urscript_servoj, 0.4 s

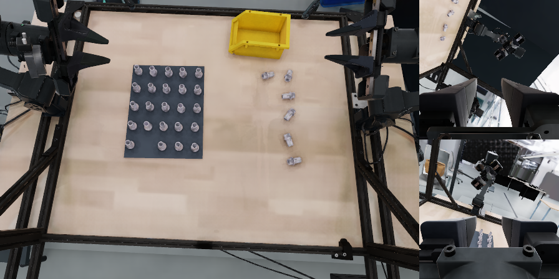R joints 0 27 43 -20 1 160, 5 -213 358, 2 100 -8, 94 1 35, 35. L joints -9 32 45 -24 -11 60, -10 204 333, 2 -98 -19, 47 -16 87, 34. Camera -296 -3 768, 28 0 -96, 4 -100 1
servoj([-0.0017, 0.4714, 0.7545, -0.3457, 0.0104, 2.7850]) # right
rq_move(144) # right
servoj([-0.1642, 0.5566, 0.7876, -0.4261, -0.1873, 1.0553]) # left
rq_move(147) # left

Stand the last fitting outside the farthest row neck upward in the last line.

servoj([-0.0040, 0.4891, 0.7533, -0.3448, 0.0035, 2.7877]) # right
rq_move(142) # right
servoj([-0.0196, 0.5059, 0.7790, -0.3551, -0.0230, 0.9595]) # left
rq_move(142) # left
